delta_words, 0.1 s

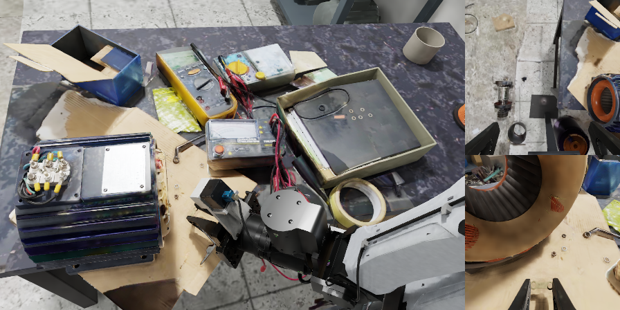R 10 513 198, -79 44 42, 45 -5 89, 24. L -386 252 145, -12 89 45, 97 0 25, 95. Camera 555, 11 85 52, 99 -13 0

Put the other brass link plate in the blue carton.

R right 6 up 24 away 9 tipaway 2 cw 2 tipleft 3 close 4 L right 0
